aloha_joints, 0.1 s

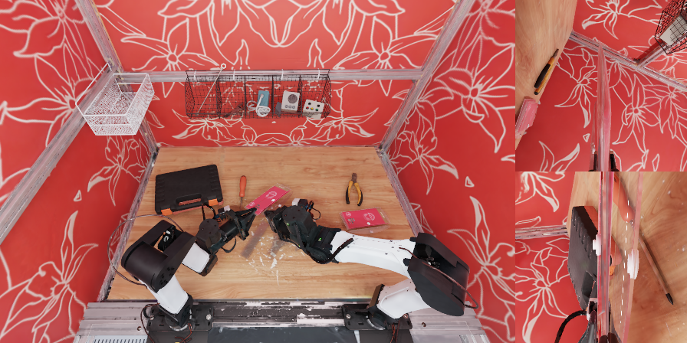R joints 55 86 45 13 14 96, 280 26 152, 70 56 -44, -33 -30 -90, 1. L joints -28 96 14 79 20 -114, 297 77 135, 67 -75 -3, 33 26 91, 9. Camera -133 58 875, 64 0 -77, 0 -100 -1
[-0.493, 1.671, 0.247, 1.384, 0.356, -1.981, 0.09, 0.962, 1.505, 0.794, 0.228, 0.250, 1.675, 0.01]

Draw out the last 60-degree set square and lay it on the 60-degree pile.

[-0.502, 1.700, 0.243, 1.438, 0.348, -2.063, 0.06, 0.954, 1.489, 0.880, 0.042, 0.216, 1.703, 0.00]
